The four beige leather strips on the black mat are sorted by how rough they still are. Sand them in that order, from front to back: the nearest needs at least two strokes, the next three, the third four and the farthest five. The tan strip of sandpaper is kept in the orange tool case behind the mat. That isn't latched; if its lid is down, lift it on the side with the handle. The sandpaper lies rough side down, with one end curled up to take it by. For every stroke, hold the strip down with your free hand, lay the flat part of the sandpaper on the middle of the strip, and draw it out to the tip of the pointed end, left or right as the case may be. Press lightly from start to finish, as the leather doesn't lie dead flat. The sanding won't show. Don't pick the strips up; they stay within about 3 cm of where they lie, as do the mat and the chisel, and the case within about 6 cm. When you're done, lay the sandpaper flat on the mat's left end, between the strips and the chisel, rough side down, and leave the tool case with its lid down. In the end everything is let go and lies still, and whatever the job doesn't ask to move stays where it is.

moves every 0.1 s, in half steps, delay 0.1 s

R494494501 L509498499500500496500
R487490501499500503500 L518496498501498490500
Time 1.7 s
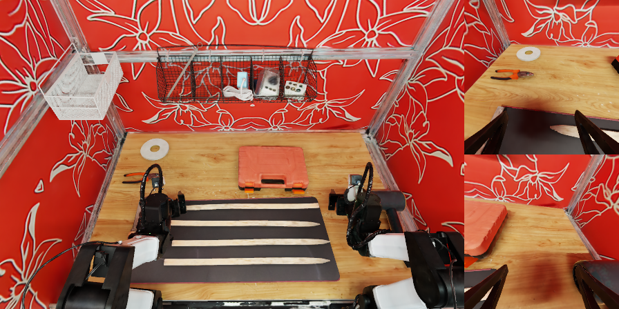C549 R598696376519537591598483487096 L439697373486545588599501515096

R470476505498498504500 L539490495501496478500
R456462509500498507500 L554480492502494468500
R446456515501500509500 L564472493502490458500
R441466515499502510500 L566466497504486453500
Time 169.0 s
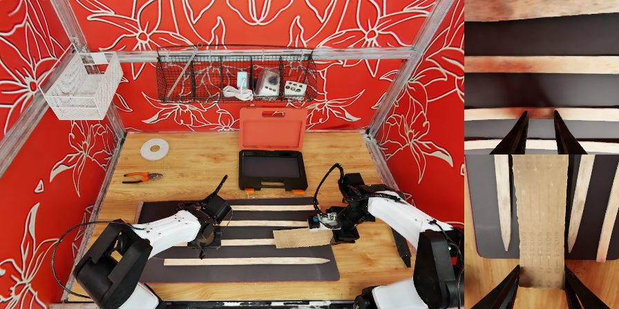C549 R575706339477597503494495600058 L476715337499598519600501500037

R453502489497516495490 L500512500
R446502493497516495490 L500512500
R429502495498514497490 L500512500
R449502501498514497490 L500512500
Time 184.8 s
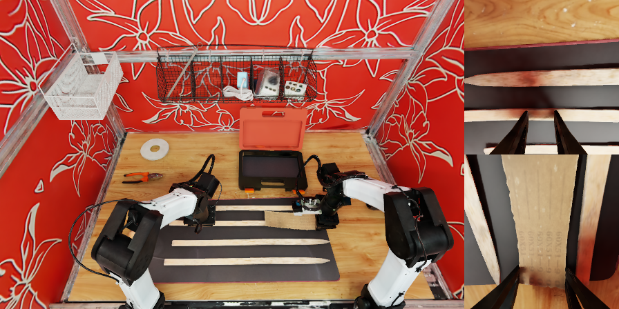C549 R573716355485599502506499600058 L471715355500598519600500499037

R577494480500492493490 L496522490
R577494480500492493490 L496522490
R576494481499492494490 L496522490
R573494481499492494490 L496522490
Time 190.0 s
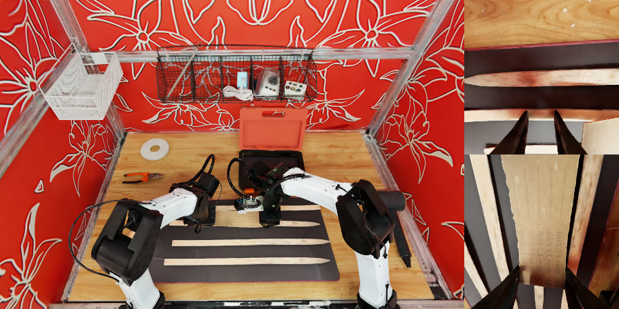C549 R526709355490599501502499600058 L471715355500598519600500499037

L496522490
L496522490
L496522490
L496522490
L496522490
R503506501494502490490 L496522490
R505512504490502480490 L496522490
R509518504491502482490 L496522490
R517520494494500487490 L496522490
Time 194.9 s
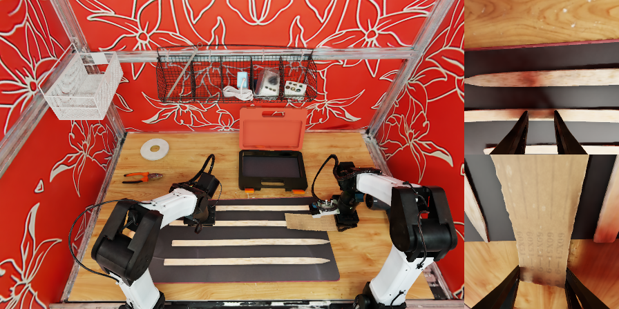C549 R591716354502600496504504600057 L471715355500598519600500499037

R509492492 L495522489
R505494497 L496522490
L495522489
L495522489
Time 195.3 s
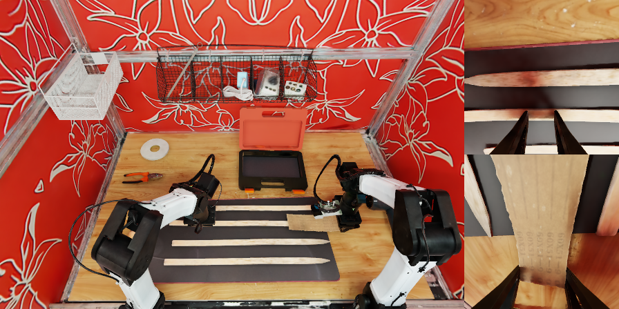C549 R593714353503600497503503600057 L471715355500598519600500499037

L495522489
L496522490
L496522490
R499486498 L495522489
R499470498 L495522489
R499454498 L495522489
R499440503 L496522490
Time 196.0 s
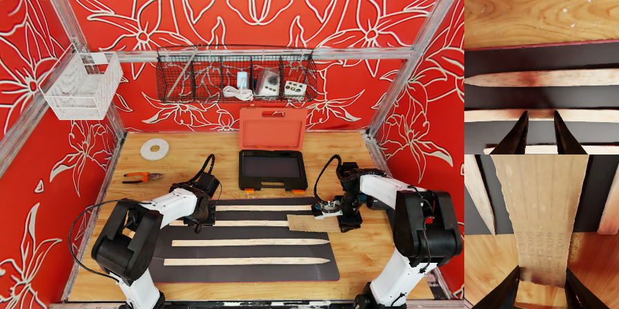C549 R593713352503600497503503600057 L471715355500598519600500499037

R488452500499504498490 L495522489
R476470491497510499490 L495522489
R450486477493520497490 L495522489
R427490470493528497490 L495522489
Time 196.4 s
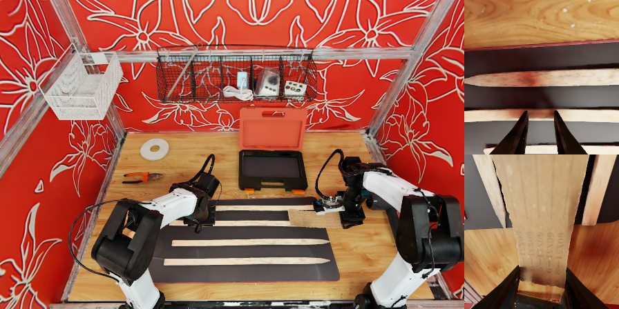C549 R592707353503600497505503600057 L471715355500598519600500499037

R435492475496526498490 L495522489
R435492472496532498490 L495522489
R432494467496538498490 L495522489
R432496467494536499490 L495522489
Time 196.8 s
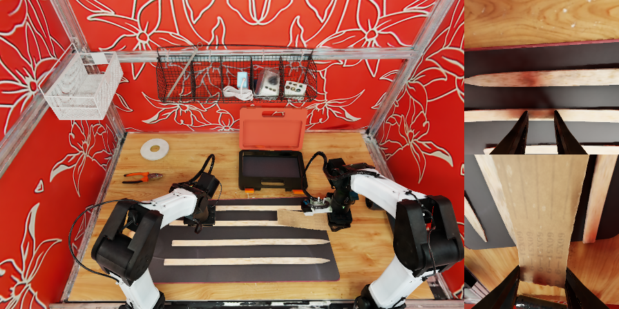C549 R581706349505600496514503599057 L471715355500598519600500499037

R423496463494538499490 L495522489
R422494461494542499490 L495522489
R427494466494540499490 L495522489
R422492466494542499490 L496522490
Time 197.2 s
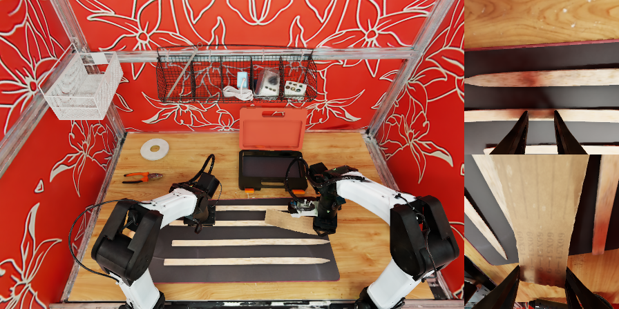C549 R570705344507600494527504596057 L471715355500598519600500499037

R417492469494544499490 L495522489
R420492474496540500490 L495522489
R417496472494542501490 L496522490
R417504469492546498490 L495522489
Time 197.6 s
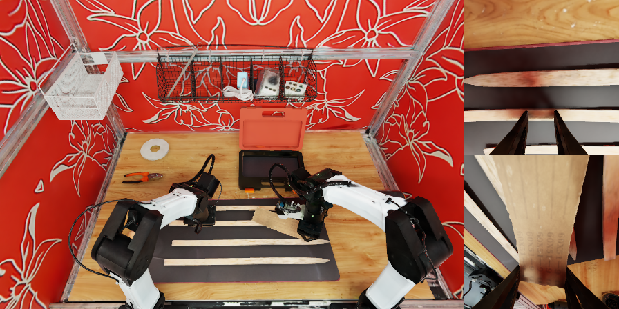C549 R559703339506600493541504591057 L471715355500598519600500499037

R426506473492540498490 L495522489
R425510474492542498490 L495522489
R431512477492542498490 L495522489
R438514480492538498490 L495522489
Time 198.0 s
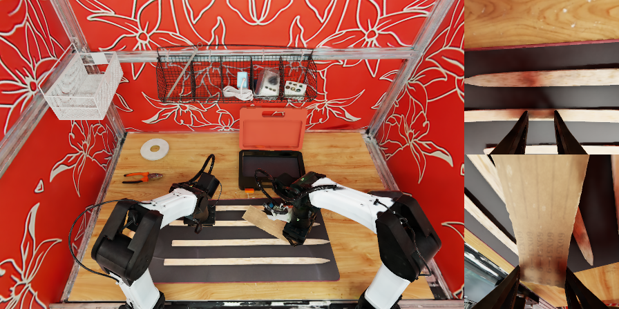C549 R548704335506599490555505583057 L471715355500598519600500499037

R444520483492532498490 L495522489
R454524486494528499490 L495522489
R459526490496524500490 L495522489
R465520496498518501490 L495522489
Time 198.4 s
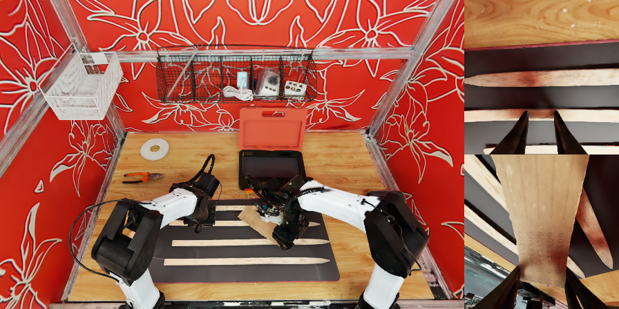C549 R542706332507599487566506575057 L471715355500598519600500499037

R471522499498514501490 L495522489
R477526500498510501490 L495522489
R477530500498508501490 L495522489
R480528498 L495522489
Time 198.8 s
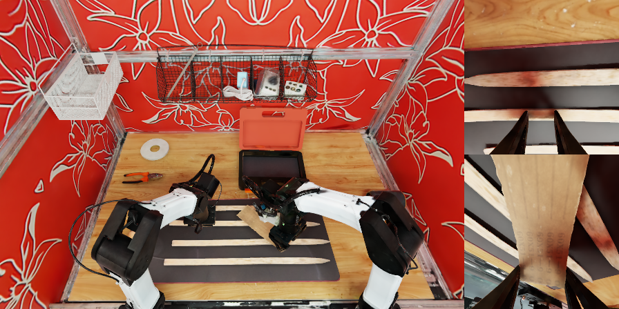C549 R540708332506599487570506571057 L471715355500598519600500499037

R482526494 L495522489
R485526495 L495522489
R487522494 L495522489
R487520494 L495522489
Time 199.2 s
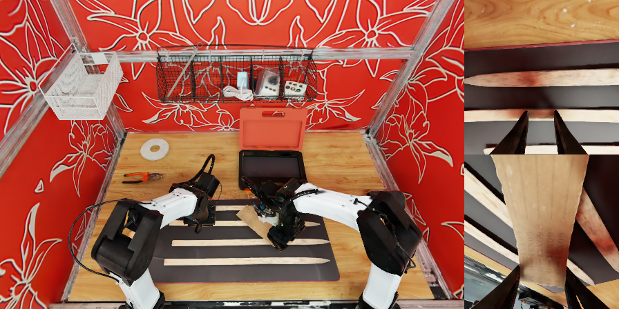C549 R539709332505599487571505570057 L471715355500598519600500499037

R489518493496502500528 L495522489
R487518494496502500528 L495522489
R489518493496502500520 L495522489
R491514494 L495522489
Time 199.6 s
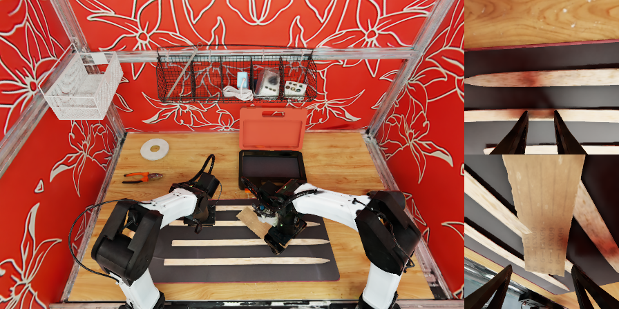C549 R539710332505599487571506570083 L471715355500598519600500499037

R493508497 L495522489
R497502499 L495522489
L495522489
L496522490
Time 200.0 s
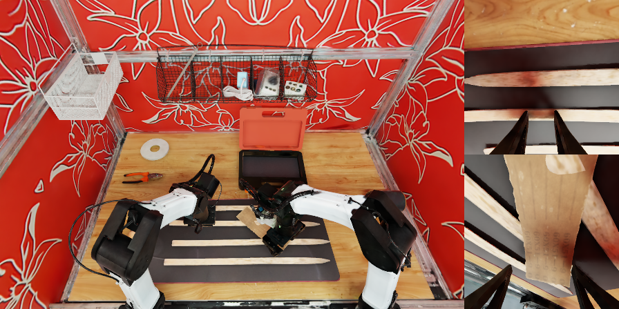C549 R538711332505599485572507569084 L471715355500598519600500499037

R500500500504498502500 L495522489
R498500501508498505500 L495522489
R499498503516498511500 L495522489
R495490508528498518500 L495522489
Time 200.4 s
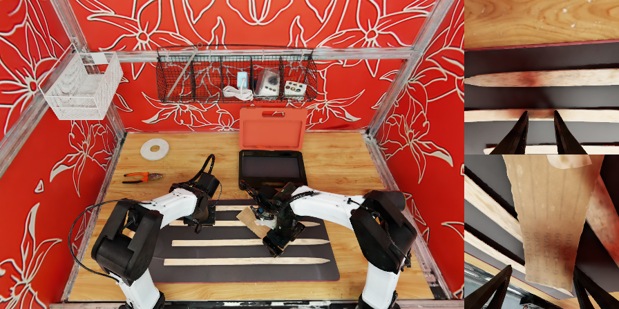C549 R538713331504599486571507570084 L471715355500598519600500499037

R493486511537500526500 L495522489
R491484515541500528500 L495522489
R485482526545500531500 L495522489
R481480533548500531500 L495522489
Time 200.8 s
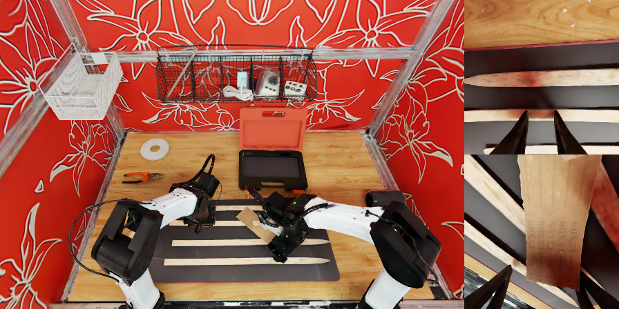C549 R540713328495600498570505571084 L471715355500598519600500499037

R478480537550500530500 L495522489
R477478538550500530500 L495522489
R477476538543500527500 L496522490
R477476538535502523500 L495522489
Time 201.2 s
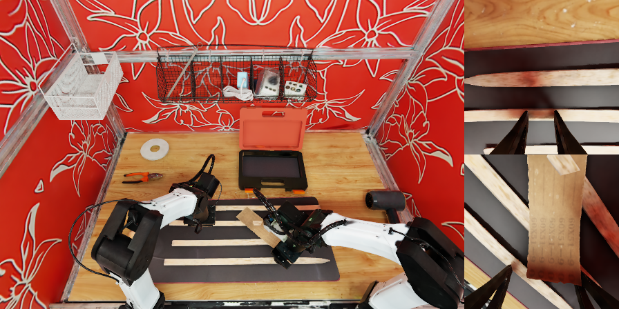C549 R540714328483598514569501573084 L471715355500598519600500499037

R477476538528502518500 L495522489
R481476533520502513500 L495522489
R484476527516502511500 L495522489
R489478524514502508500 L495522489
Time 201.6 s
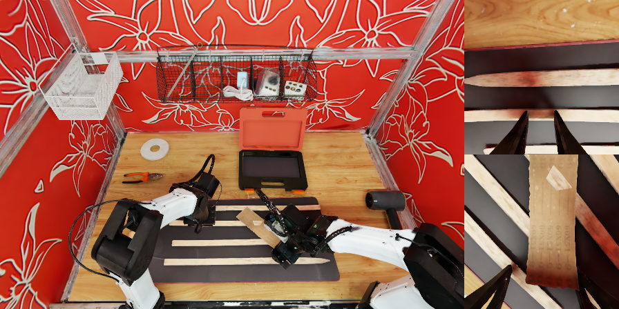C549 R538714330477595522569500573084 L471715355500598519600500499037

R491478520513502506500 L495522489
R493482516510502505500 L495522489
R497488511507502503500 L495522489
R499496506 L495522489
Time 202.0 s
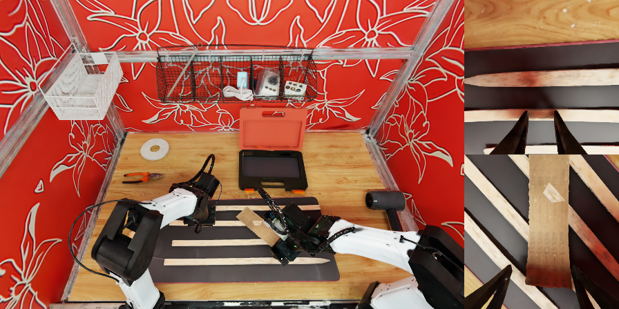C549 R537711332475593527569498572084 L471715355500598519600500499037

L495522489
L495522489
L495522489
L495522489
R504504502499500498495 L495522489
R508506505497502499495 L495522489
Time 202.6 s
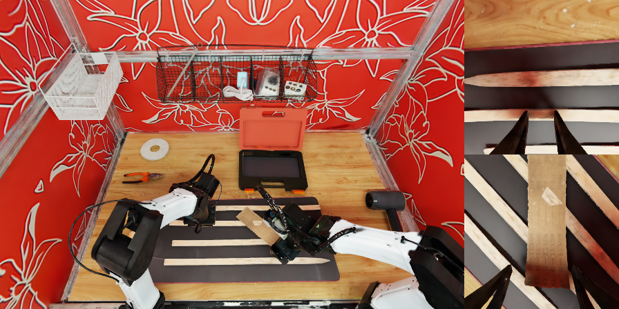C549 R537711333475593528570498572083 L471715355500598519600500499037

R510508508 L495522489
R511510507496502498500 L495522489
R510510505 L495522489
R507510503 L495522489
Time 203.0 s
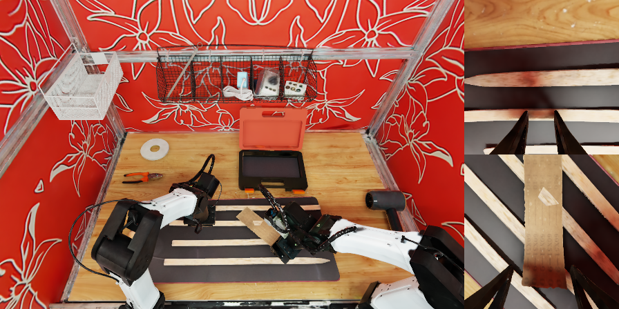C549 R538711334475593528571498571080 L471715355500598519600500499037

R506510501 L495522489
R504510500 L495522489
R504510500 L495522489
R504510500 L495522489
R504508500 L495522489
R502504499 L495522489
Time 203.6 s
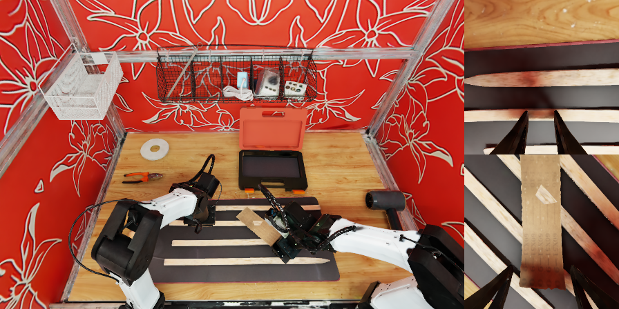C549 R538712334476593528571498570080 L471715355500598519600500499037

L495522489
L495522489
L495522489
R498500501498500501487 L495522489
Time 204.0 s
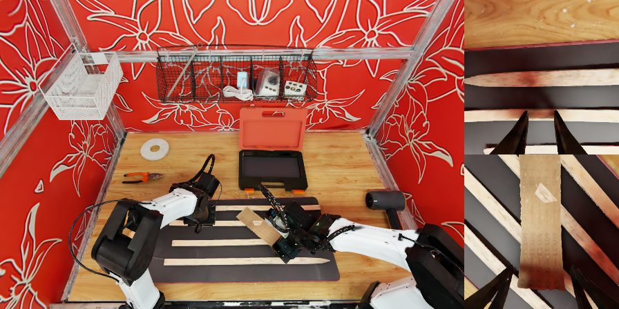C549 R538712334476593527571497571080 L471715355500598519600500499037

R497500502498500501487 L495522489
R497500502498500501493 L495522489
R497496502 L495522489
R496494505501500502475 L495522489
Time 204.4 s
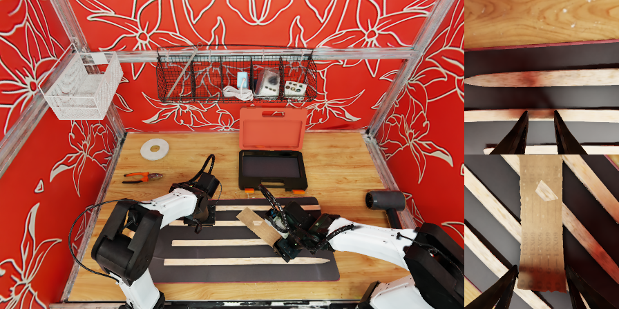C549 R539713334476594526571498571067 L471715355500598519600500499037

R496494505501500502475 L495522489
R496494505503500501484 L495522489
R496494505503500501485 L495522489
R498494504503500501485 L495522489
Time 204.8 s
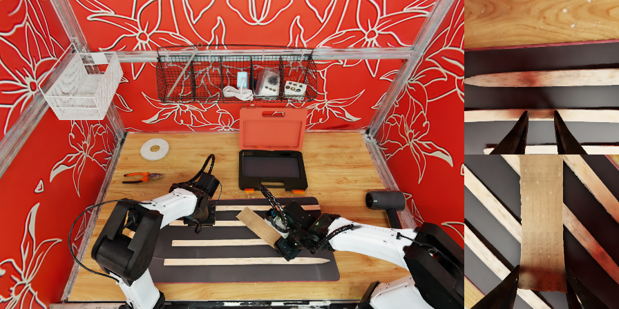C549 R538713334476594526570498571058 L471715355500598519600500499037

R498496504 L495522489
L495522489
L495522489
L495522489
R500490500 L495522489
R500482500 L495522489
R499466503500498500490 L495522489
R498450504501496502490 L495522489
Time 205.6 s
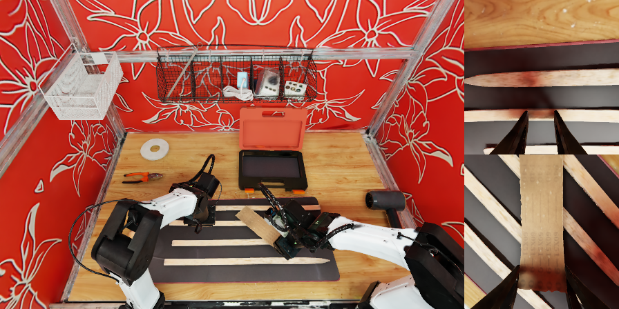C549 R538711334476594526570498571058 L471715355500598519600500499037

R491450512502486503490 L495522489
R490460518502476503490 L495522489
R484480524499466503490 L495522489
R478496525498456501490 L495522489
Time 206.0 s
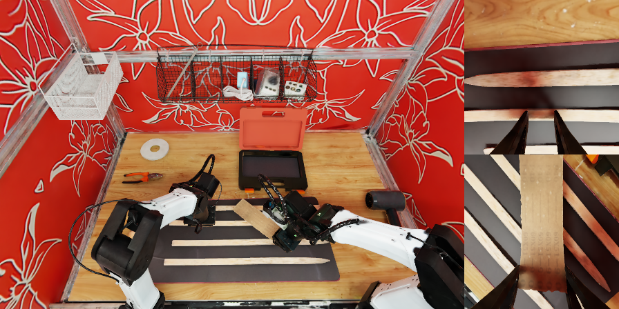C549 R536704338473592527566497575058 L471715355500598519600500499037

R474508526497450502490 L495522489
R472512527498446504490 L495522489
R470508528499446506490 L495522489
R466508528500444507490 L495522489
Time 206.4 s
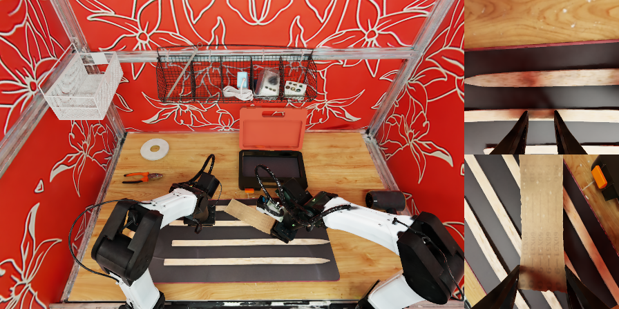C549 R533704345468592521549497587058 L471715355500598519600500499037

R466508526500446507490 L495522489
R470510521497450507490 L495522489
R479510511497458507490 L495522489
R482510504496464505490 L495522489
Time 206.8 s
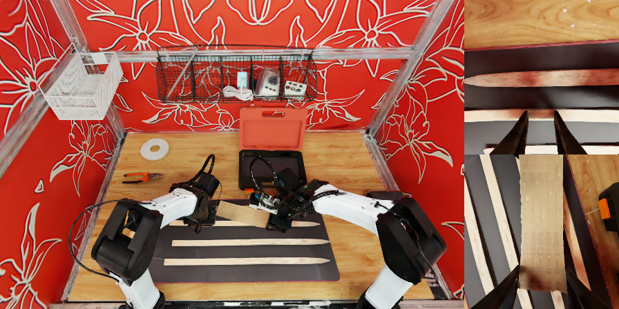C549 R528705352462591514527496596058 L471715355500598519600500499037

R486510500496470505490 L495522489
R487510501493472504490 L495522489
R489510502493476504490 L495522489
R492510498493480504490 L495522489
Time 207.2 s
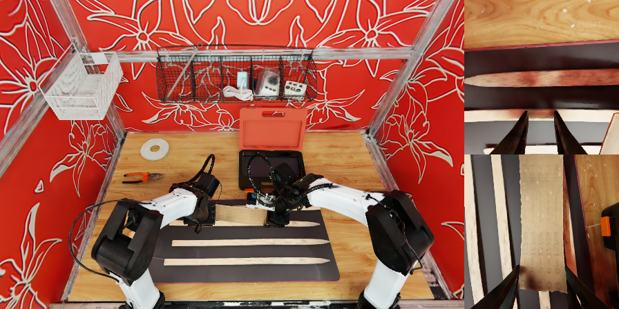C549 R526705354459591510513495599058 L471715355500598519600500499037

R492510495493482504490 L495522489
R492510495492482503490 L495522489
R494508494492486503490 L495522489
R494508490492490503490 L495522489
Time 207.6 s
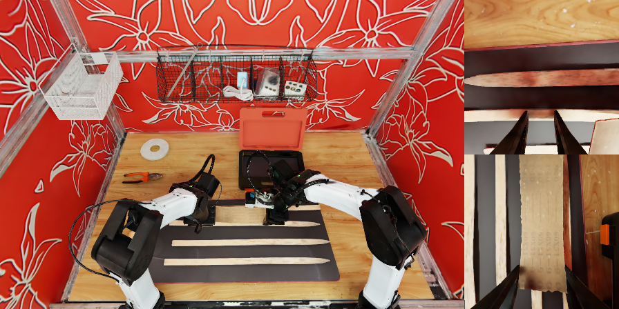C549 R525706356459591507505495600058 L471715355500598519600500499037

R495506484492494505490 L495522489
R493506485492496505490 L495522489
R493506485492496505490 L495522489
R495506484492496505490 L495522489
R496506486492496505490 L495522489
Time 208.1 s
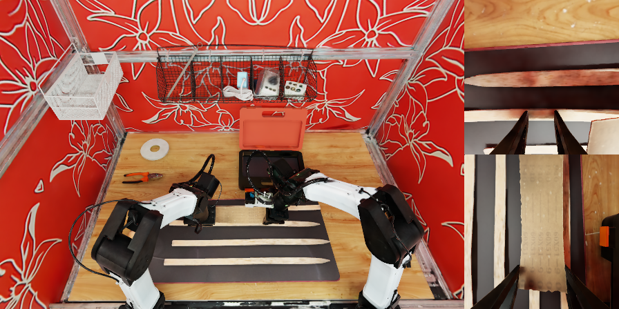C549 R525706357459591506503495600058 L471715355500598519600500499037

R494504487493496504490 L495522489
R495502489495498503490 L495522489
R497502492 L495522489
R497502492 L495522489
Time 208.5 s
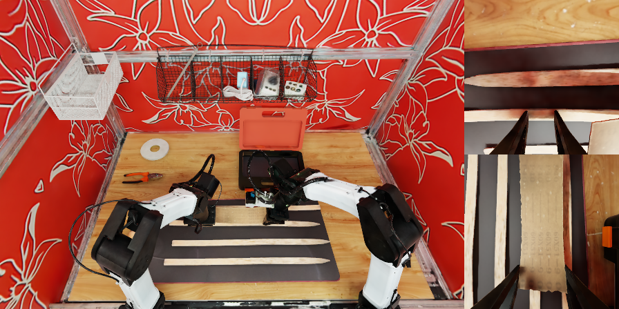C549 R525707356457590504503497600058 L471715355500598519600500499037

R497500492 L495522489
R497502492 L495522489
R497502492 L495522489
R497502492 L495522489
R499500494 L495522489
R497500495 L495522489
R498500497 L495522489
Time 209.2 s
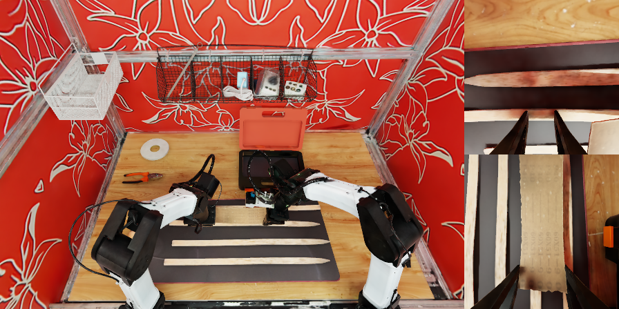C549 R525707356457590504504498600058 L471715355500598519600500499037

R498500497 L495522489
R498500497 L495522489
R498500497 L495522489
L495522489
L495522489
L495522489
L495522489
R502520496498498497490 L495522489
R506538494499500494490 L495522489
R510544494499500494490 L495522489
R514546496499500494490 L495522489
R524538497499498491490 L495522489
R533534496499498491490 L495522489
